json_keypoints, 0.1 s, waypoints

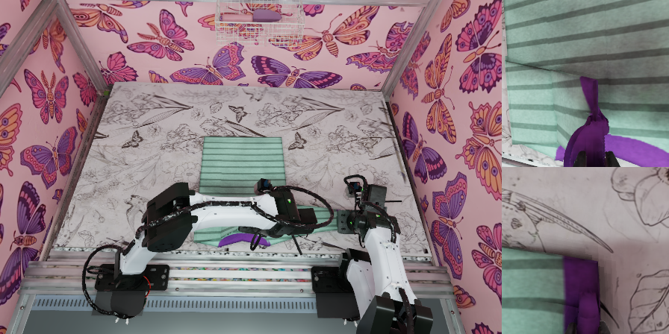R 171 -323 31, 41 1 -91, 1 -100 -1, 11. L 146 -21 92, 41 33 -85, 0 -93 -36, 11. Camera -183 -13 926, 52 -1 -86, 1 -100 2
{"right": {"points": [121.4, -324.7, 140.3, 171.0, -307.3, 31.2, 171.1, -338.6, 30.8]}, "left": {"points": [97.0, -60.3, 193.9, 146.2, -35.4, 86.2, 146.3, -6.3, 97.5]}}

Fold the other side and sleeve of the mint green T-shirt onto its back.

{"right": {"points": [121.9, -323.2, 140.8, 171.4, -312.4, 31.5, 171.4, -332.4, 31.4]}, "left": {"points": [99.2, -71.5, 174.3, 148.7, -34.5, 71.0, 148.7, -16.4, 79.4]}}
